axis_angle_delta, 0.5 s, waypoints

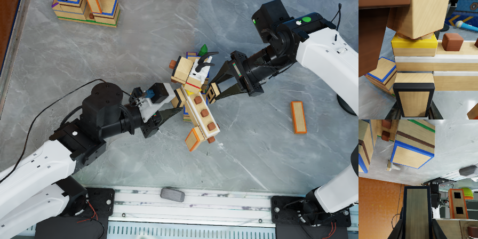R 260 -43 166, -26 72 -64, -91 -41 -9, 31. L 223 59 157, 45 -82 -35, -89 -46 -8, 32. Camera -30 42 792, 32 0 -95, 4 -100 1

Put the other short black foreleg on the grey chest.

right position: -1.0 0.7 1.1; rotation: 0.79 0.60 0.09 0.8; gripper: 0.0
left position: -0.9 -0.7 -0.2; rotation: -0.16 -0.30 -0.94 3.7; gripper: 0.0
